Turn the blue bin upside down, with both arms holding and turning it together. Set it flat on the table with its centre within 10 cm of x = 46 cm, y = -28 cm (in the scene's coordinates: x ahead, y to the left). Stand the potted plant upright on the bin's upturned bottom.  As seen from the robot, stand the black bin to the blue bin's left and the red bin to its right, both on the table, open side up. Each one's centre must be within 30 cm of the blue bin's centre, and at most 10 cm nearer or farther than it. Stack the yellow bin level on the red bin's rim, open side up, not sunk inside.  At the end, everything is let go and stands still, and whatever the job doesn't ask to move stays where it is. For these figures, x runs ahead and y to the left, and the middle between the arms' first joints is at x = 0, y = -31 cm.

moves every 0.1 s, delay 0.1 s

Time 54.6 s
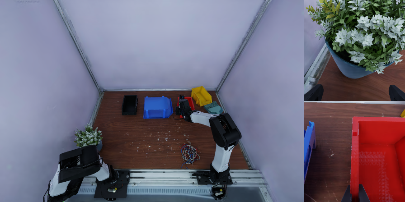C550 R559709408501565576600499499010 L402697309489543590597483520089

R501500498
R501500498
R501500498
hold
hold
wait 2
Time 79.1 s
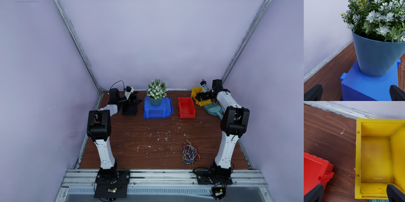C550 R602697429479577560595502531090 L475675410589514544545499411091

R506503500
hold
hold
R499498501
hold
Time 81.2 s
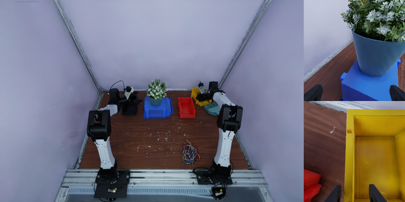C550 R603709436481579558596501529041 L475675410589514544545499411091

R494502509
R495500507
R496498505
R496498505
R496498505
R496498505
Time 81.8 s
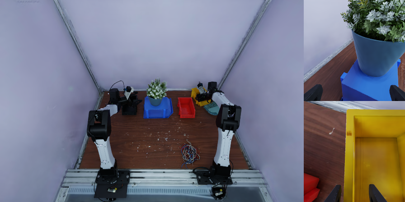C550 R603710437481579559596501529041 L475675410589514544545499411091

R496498504
R497499503
hold
hold
hold
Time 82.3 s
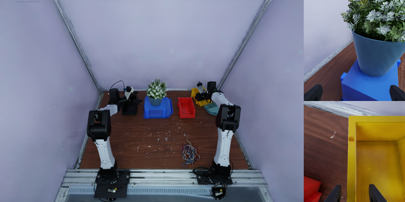C550 R601710438481578560596501529041 L475675410589514544545499411091

hold
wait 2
R501500499500500500460
R501500499500500500460
R500500500500500500481
R500501498499500500492
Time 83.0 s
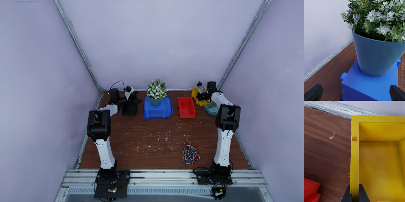C550 R602710439482577561596501529010 L475675410589514544545499411091

R500501498499500500492
R500501498499500500492
R500501498
R500501498
R496486499
R493472500
R487455499499502500492
R483443497501503500492
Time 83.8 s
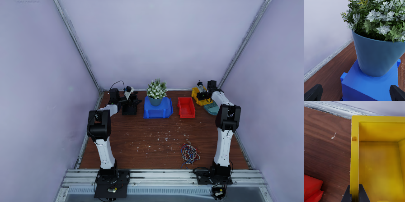C550 R601704439482578559596501528010 L475675410589514544545499411091

R477442486500506500492
R476440475500508500492
R474440470502509499492
R473440470505510499492
R476451474505510499492
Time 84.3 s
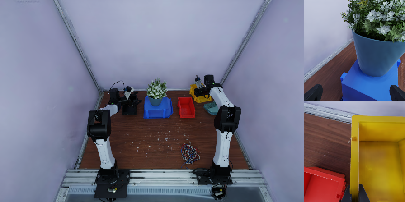C550 R590690432486580558598502522010 L475675410589514544545499411091

R473466477504510499492
R471476478503511499492
R470481478503511499492
R468477479505511499492
R469473480507512500492
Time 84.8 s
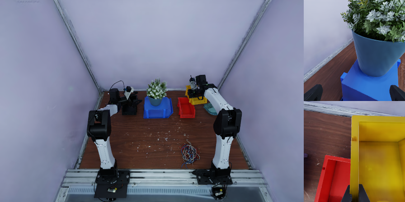C550 R577687423491582556599501515010 L475675410589514544545499411091

R472472481508512500492
R472474481509513500492
R475477483509512500492
R483479488509511500492
R490483494509509500492
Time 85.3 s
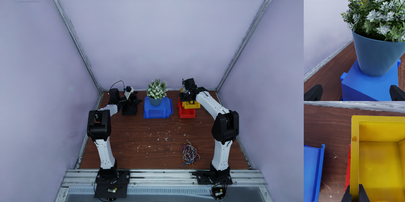C550 R562686413497583556600500506010 L475675410589514544545499411091

R495486497509509500492
R500485500509507500492
R501486502509505500492
R502488502508503500492
R503491502508503500492
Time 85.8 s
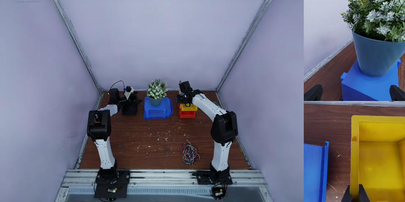C550 R559689411501582557600499500010 L475675410589514544545499411091

R503490501507502500492
R503492500506502500492
R503494499504501500492
R503496499504501500492
R503499498503501500492
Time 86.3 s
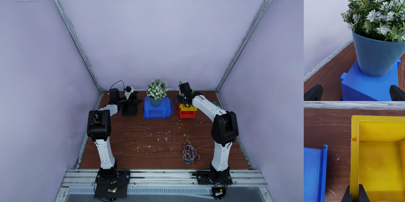C550 R559690412502579561600499498009 L475675410589514544545499411091

R503500497
R502499496
R502498495
R502498494
R502498494
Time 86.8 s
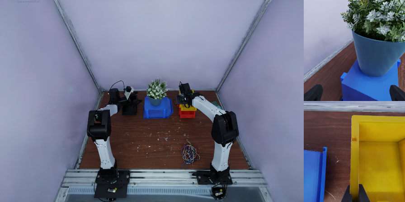C550 R559690413502578563600499498009 L475675410589514544545499411091

R502498494
R502498494
R502498495
R501498497
R501498498
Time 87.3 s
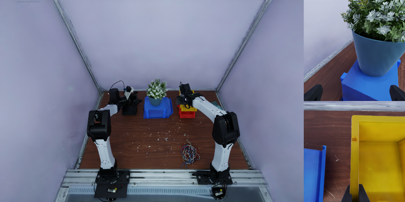C550 R560690412502578563600499498009 L475675410589514544545499411091

R500498499
hold
hold
hold
hold
hold
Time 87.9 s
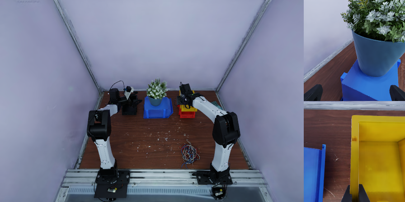C550 R560690411502578562600499498009 L475675410589514544545499411091

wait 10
R500499501500500500537
R500499501500500500537
R500498501501500500526
R499497503
R499496504
R499497504
R500485495
R500473486
R500459476
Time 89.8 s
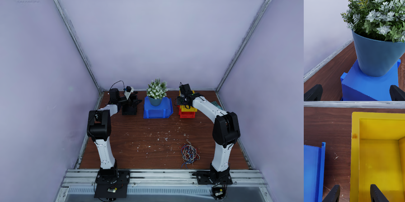C550 R559688410502578562600499498045 L475675410589514544545499411091

R501451469
R503448465
R505450462497502499500
R507472471495502498500
R508493480494502497500
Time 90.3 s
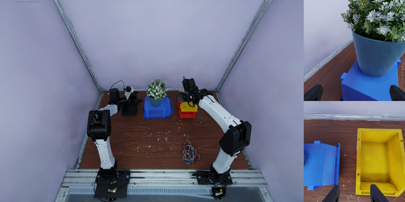C550 R557664400498574567600502500045 L475675410589514544545499411091

R508511489493502496500
R506517493494502496500
R505514496495502497500
R504512498496502498500
R503512498496501498500
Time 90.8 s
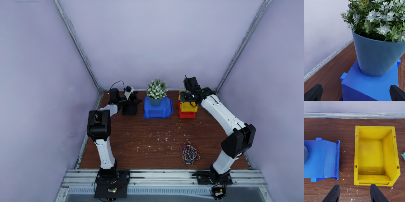C550 R559663397500576565600501499045 L475675410589514544545499411091

R502511499497501498500
R501509500
R500509501
R500508501
R500505500
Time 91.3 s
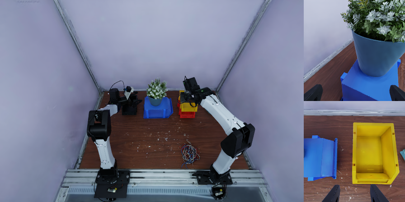C550 R559665397502578563600499497045 L475675410589514544545499411091

hold
hold
hold
hold
hold
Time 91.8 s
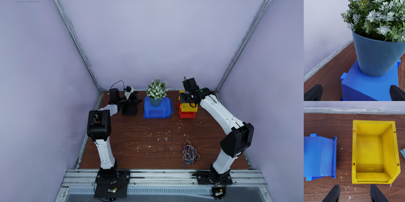C550 R559667397503578562600499497045 L475675410589514544545499411091

hold
hold
hold
hold
hold
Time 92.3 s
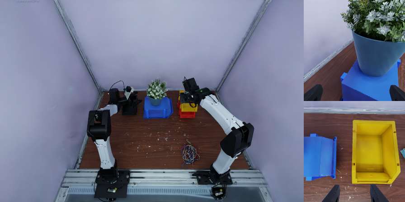C550 R559667397503578562600499497045 L475675410589514544545499411091

hold
hold
hold
hold
hold
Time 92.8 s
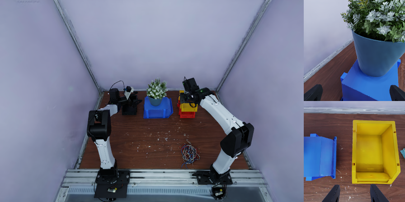C550 R559667397503578562600499497045 L475675410589514544545499411091

done
